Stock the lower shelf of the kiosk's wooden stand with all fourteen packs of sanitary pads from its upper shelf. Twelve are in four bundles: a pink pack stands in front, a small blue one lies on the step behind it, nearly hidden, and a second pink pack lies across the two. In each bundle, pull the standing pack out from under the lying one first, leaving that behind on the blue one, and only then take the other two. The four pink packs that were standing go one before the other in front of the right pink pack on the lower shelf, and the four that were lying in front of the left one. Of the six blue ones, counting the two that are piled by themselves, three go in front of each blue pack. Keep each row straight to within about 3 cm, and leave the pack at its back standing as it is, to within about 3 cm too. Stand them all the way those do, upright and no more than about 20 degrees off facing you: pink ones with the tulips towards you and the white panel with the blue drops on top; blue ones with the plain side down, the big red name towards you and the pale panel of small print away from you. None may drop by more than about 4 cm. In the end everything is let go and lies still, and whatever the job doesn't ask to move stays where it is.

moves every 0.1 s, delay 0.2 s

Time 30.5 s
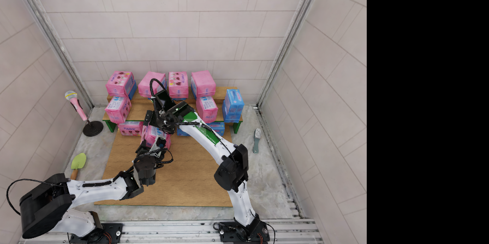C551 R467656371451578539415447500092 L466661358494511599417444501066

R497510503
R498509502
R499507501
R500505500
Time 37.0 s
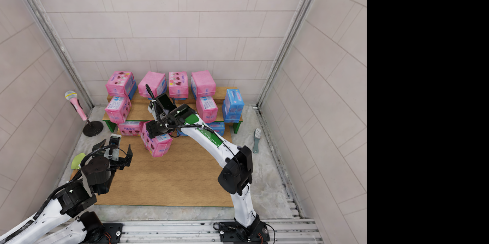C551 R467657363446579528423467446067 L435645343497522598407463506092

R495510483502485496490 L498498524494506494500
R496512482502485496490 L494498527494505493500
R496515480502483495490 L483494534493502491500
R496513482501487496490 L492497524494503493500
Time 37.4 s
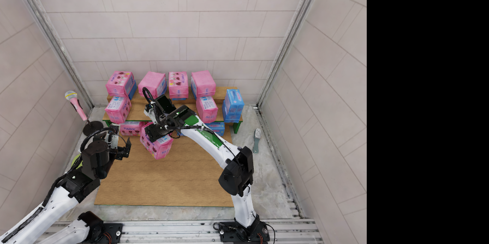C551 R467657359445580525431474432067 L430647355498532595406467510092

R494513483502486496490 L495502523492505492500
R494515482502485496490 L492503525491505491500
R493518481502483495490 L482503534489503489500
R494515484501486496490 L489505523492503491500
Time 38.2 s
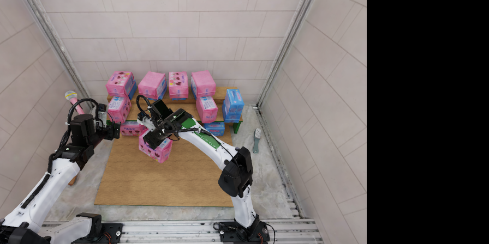C551 R465661354445582518450485415067 L418646374503545589403482513092

R487540486503477492490 L493515528491506488500
R486547490504475491490 L498514523493505490500
R486552493504474491490 L501513518495504493500
R488552498505475491490 L504509509497503495500
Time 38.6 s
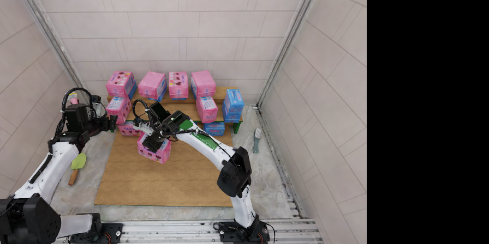C551 R463664351446583514465493406067 L412649384509551586402492515092

R489550502505477492490 L503504506498501496500
R491547504504481494490 L501501504499500497500
R492543506503485496490 L500500503
R494536506502489498490 L500502502
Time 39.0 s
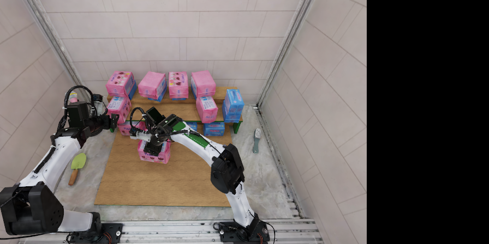C551 R461674352450586509484500401067 L413652387513553584402495518092

R496535504500493498490 L500502502
R498537501497496498490 L500502502
R500540500495498497490 L500502502
R501540500495499497490
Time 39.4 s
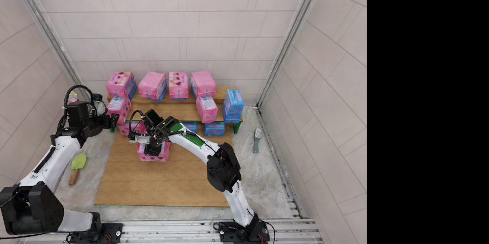C551 R459680354450586509497508400067 L413651387513553584402496518092

R501538499494499497490
R501535498494499497490
R501534498494499497490
R502535498494499497490
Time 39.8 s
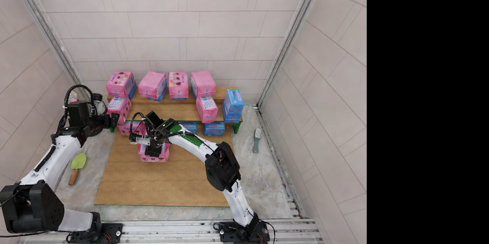C551 R458684355450586509498509400067 L413652388514553584402498518092

R503535497494499496490
R503533496494499496490
R503531495494499496490
R503529495494500497490
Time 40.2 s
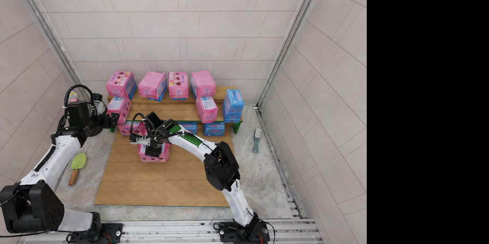C551 R458685356449586509498509400067 L413652388514553584402498518092

R503529495494500497490
R503528495493500496490
R503524495494500497490
R502515496496500498490
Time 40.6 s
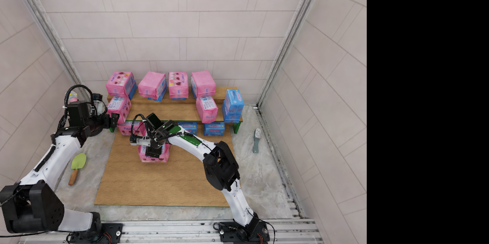C551 R458688356450586508498508400067 L413652388514553584402498518092

R502505497
R500498499
R499497500
R500497500
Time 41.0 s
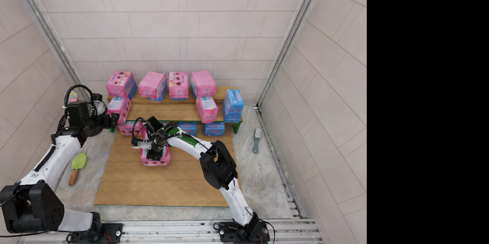C551 R459694355452588504499504400067 L413652388514553584402498518092

R500497500
R500498500
R500498501
R500498500
R500498500
R500498500
R500498501
R500498501
R500498500
R500498500
R500498500
hold
R500498500
hold
R500498500500500500516 L499502504
R500498501500500500516 L499504508
R500496500500500500514 L498510518
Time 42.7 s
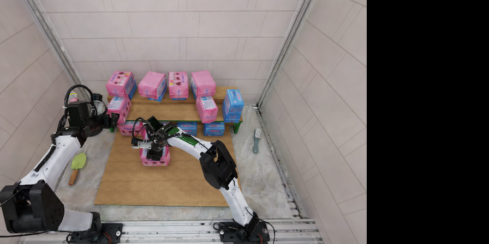C551 R459694355452588504499504400067 L413652388514553583402498518092

R500495500 L498513526
R500487500 L499512531
R501480499 L501508530504500500500
R501479498 L502501525505500500500
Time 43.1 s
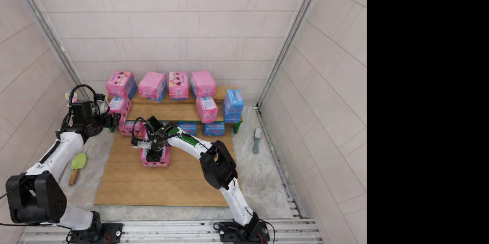C551 R459693355452587504499504400081 L412658393514556581402499518092

R503481496 L503496520506500500500
R505485494 L502494516505500500500
R505486494 L502494513505500500500
R504488494 L502495511504500500500
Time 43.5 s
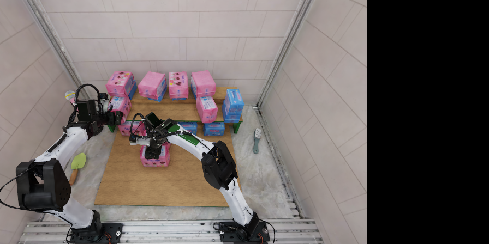C551 R458687356450587505499505400081 L412662399514556581402499518092

R504487495 L503497509503500500500
R503489496 L503496508503500500500
R503490496 L503496507503500500500
R503490495 L503496507503500500500
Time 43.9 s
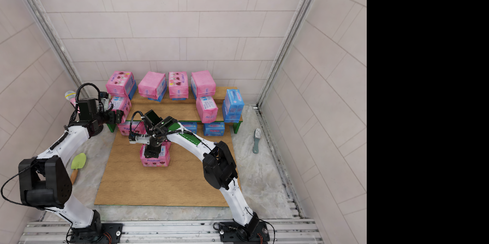C551 R458683356451587505499505400081 L412662402514555582402499518092

R503493495 L504496506
R503496496 L504496505
R503497497 L504495504
R503497497 L503495504
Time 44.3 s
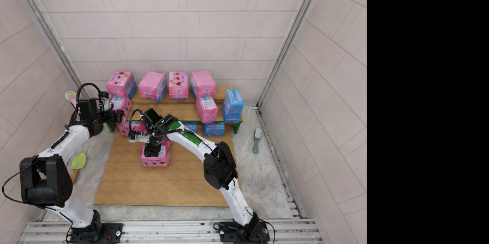C551 R458681355451587505499505400081 L412662402514555582402499518092

R502498497 L504495504
R502499497 L503496504
R502499498 L502497503
R502498499 L500499502
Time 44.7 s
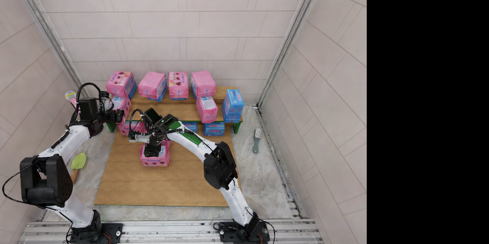C551 R459681355451587504499504400081 L413662403515554583402498519092

hold
hold
R500498501
R500498501
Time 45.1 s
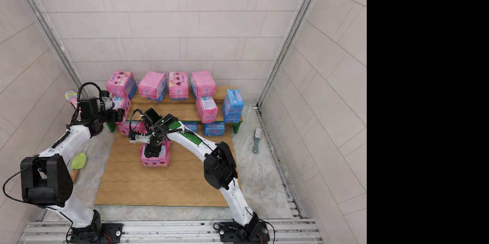C551 R459681354452588503499503400081 L413661404515553584402498519092

hold
hold
hold
hold
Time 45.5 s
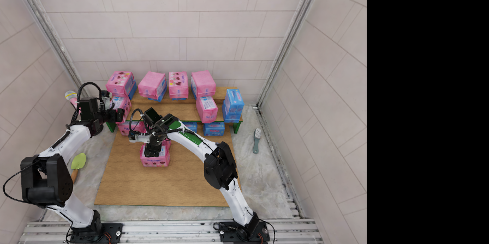C551 R459680355452588504499503400081 L413661404515553584402498518092

hold
R502497501501501501512 L500501499500500500460
R505493502501502501512 L500501499500500500460
R514483504503506503507 L500500499500500500460
R522476506504509505500 L499500499500500500460
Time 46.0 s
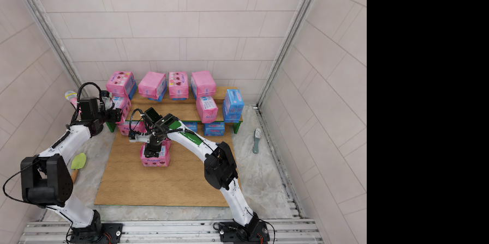C551 R459679355452587504498504400089 L413661404515553584402498518071

R532478512505514506500 L499501498500500500460
R536480519506517508500 L499501498500500500460
R526491518505514507500 L499501498500499500460
R525500520505515508500 L498501491
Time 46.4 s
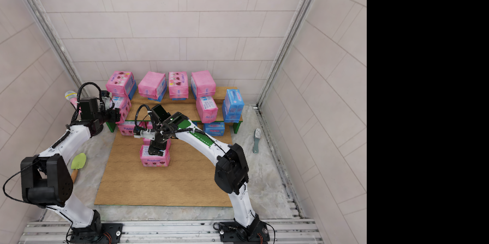C551 R467671355448585512489508401092 L413661404515553584402498518066

R527506521505517508500 L497501484
R524508518504514507500 L497501482
R527499521506516509500 L496501474
R528494523508517511500 L495501468
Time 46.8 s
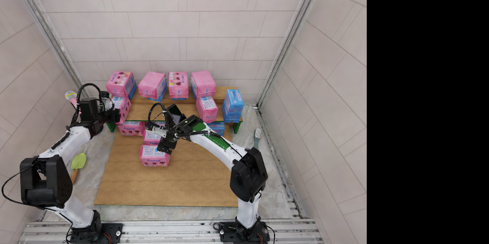C551 R478669359446581524473510404092 L413661402515552584402498518066

R525497518507515509500 L495501469
R528495518508515510500 L493499467
R529493519508516511500 L493497467
R526497515506514509500 L495497471
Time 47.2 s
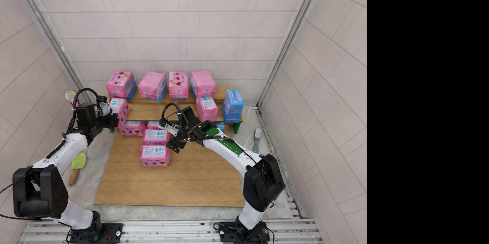C551 R488668363445575537457513411092 L412661395514552584401498517066

R529494517508516509500 L497488471499503501490
R531494517509517510500 L498480472500506501490
R527499514507514508500 L499479476500506501490
R531497516507516510500 L504476472502511501490
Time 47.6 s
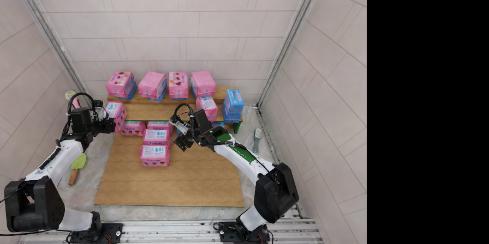C551 R498666365445567550443514419092 L410660387513554583401499516066

R533497517509517511500 L511475469503516501490
R527500513507514509500 L512478474503515500490
R529498516508515509500 L520481472503519500490
R531495518509516511500 L528486471503523500490
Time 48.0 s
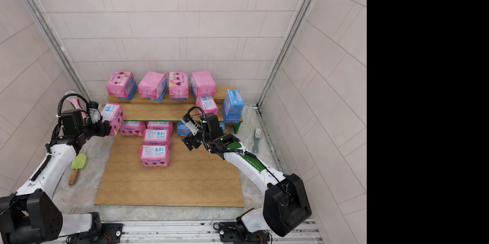C551 R509665368449559562430513430092 L409656379518554582403498522066

R528499515508514509500 L526490474502521500490
R532498516508515510500 L529493473502522499490
R533495519509515510500 L532496471502524499490
R529496516508513509500 L529498474502521499490
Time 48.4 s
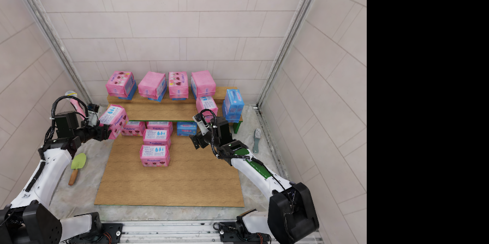C551 R518665370454552572420511441092 L414653373529554579407498536066

R533495519509515510500 L532499469502524499490
R534495520510516511500 L536499465503526499490
R526497516509513509500 L530497471503522498490
R522497516509513508500 L532498467503524498490
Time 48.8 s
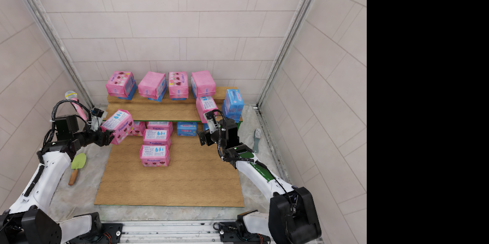C551 R529663375462543582411506455092 L422654366544554571415499553066

R516496516509512508500 L535498464503526497490
R512498514507509506500 L531498467502523497490
R509504516505508506500 L533497463502524496490
R507509519504507505500 L535497460503526496490
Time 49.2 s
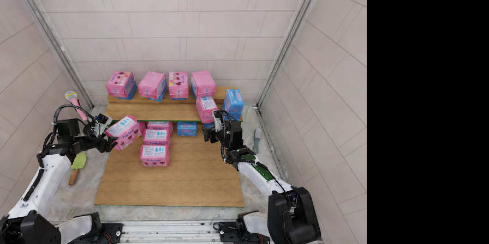C551 R535661379469534589406502466092 L429656359557554562427499568066

R505513517502506504500 L530496465503522496490
R504513515501505502500 L532497461502524495490
R503509513501504501500 L533497458502526494490
R502508511501503501500 L529497463501522494490
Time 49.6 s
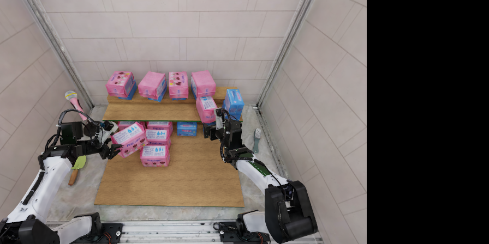C551 R536661382472530591404499471092 L436657351567554551440499580066

R502507510 L531499459501524493490
R501504509 L532500457501526493490
R501503508 L528499462501522493490
R501503508 L528504461500523493490
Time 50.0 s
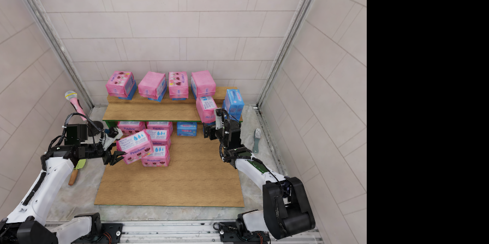C551 R537663384473530592404498473092 L442658345575553540454499589066

R501503507 L528510461498524493490
R501503506 L523508467498520494490
R501499504 L520515473497520494490
R501498502 L518520478498519495490
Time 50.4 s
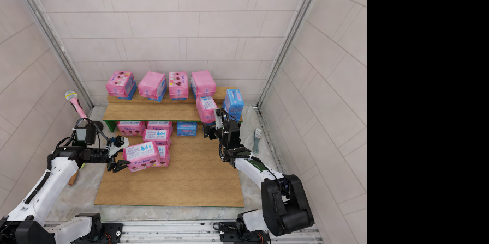C551 R537664385474530592404498473092 L450662335582552522475498597066

R501498501 L517530484498519496490
L514534490498517496490
L510528497501513496490
L508525501502510495490
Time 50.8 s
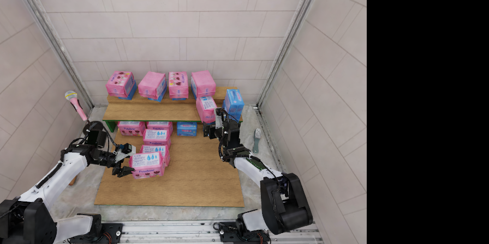C551 R537663386475528593403498474092 L454670332583554509490500599066

L506520502503508495490
L505518502502506495490
L505510499501504495490
L504507497500503495490
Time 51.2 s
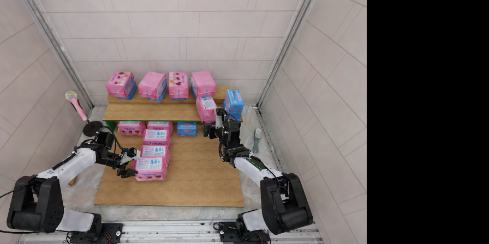C551 R537663386475528593403498474092 L456683334583556501499500600066

L504506496500503495490
L504508495498503495490
L504508494497502495490
L504506493497502495490
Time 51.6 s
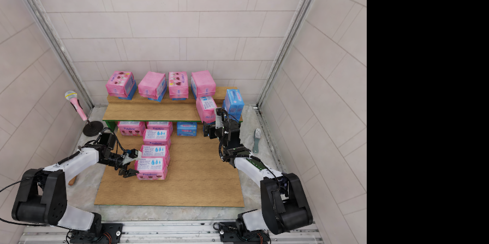C551 R537663386475528593403498474092 L456687336583556501501496600066

L503503493497502495490
L503503493497502495490
L503504493497502495490
L503503492496502495490
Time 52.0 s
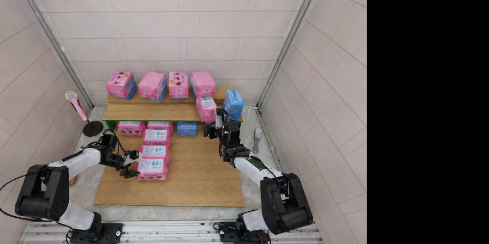C551 R537663386475528593403498474092 L456691337583556501501496600066

L503500492496502495490
L503498492496501495490
L503498492497501496490
L503498492497501496490
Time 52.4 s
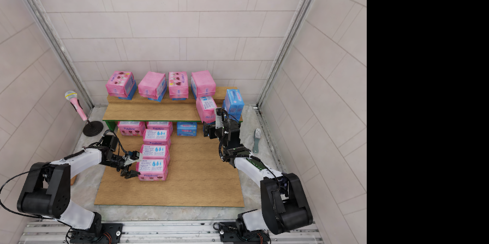C551 R537663386475528593403498474092 L456692337583555501502496600066

L502498492496501496490
L502497492496501496490
L502497492496501497490
L503497493497501497490
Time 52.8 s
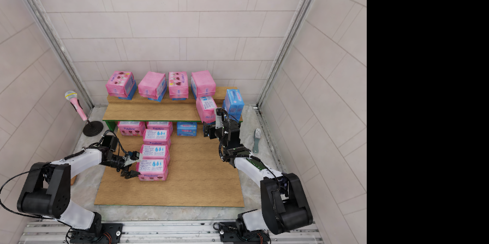C551 R537664386475529593403498474092 L456692337584555501502496600066

L502497495498501497490
L501497497
L501497499
L501498500
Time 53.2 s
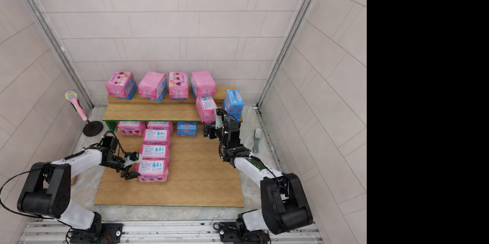C551 R537664386475529592403498474092 L457692335585553499502498600066

hold
hold
hold
R499501504 L500500501500500500516
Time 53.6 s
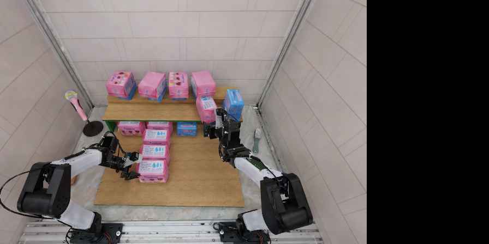C551 R537664386475529592403498474092 L457692335585552499503498600066

R498502509 L500500501500500500516
R496504519 L500498501500500500514
R494505527 L499498502
R493504531 L498491502
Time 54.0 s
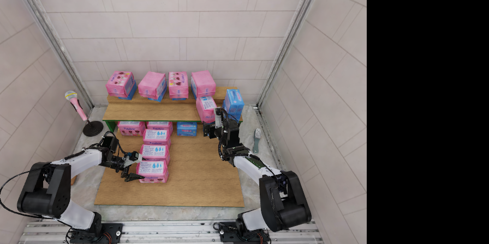C551 R537665387475530592403498474092 L457691335586551498503498600080

R493502528503500500500 L498485502
R494498523504500501500 L498482502
R496495516504500501500 L498481501502500503500
R497494512504500501500 L498482500501500503500
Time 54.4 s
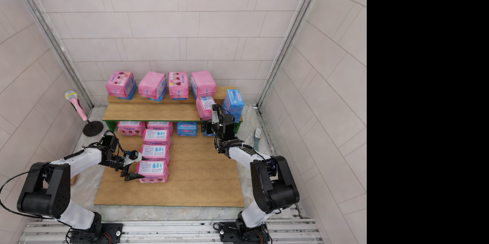C551 R535669396475532591403498474092 L457689335587550497503500600080

R497494509504500501500 L498485500501500503500
R498495508503500501500 L498487500
R498497507 L498488499501499503500
R498496505 L498490500502499503500
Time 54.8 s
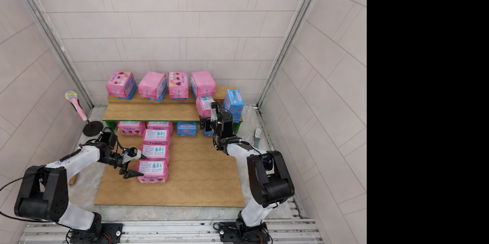C551 R534669400475530592403498474092 L457684335587550497503499600080

R498497504 L498490500502499503500
R499497504 L498490502501499503500
R499497503 L497491502501499503500
R499496503 L497493502501499503500
